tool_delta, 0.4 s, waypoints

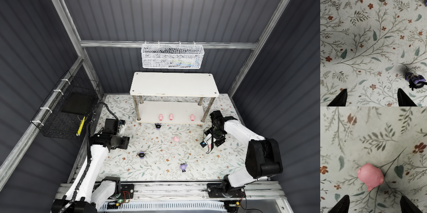R 345 826 394, 3 100 5, -55 -3 83, 68. L -212 743 346, 8 91 41, 98 0 -19, 66. Camera 885, 1 77 64, 100 -1 0

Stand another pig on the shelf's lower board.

R508494503503505498501 L500500500500500500499
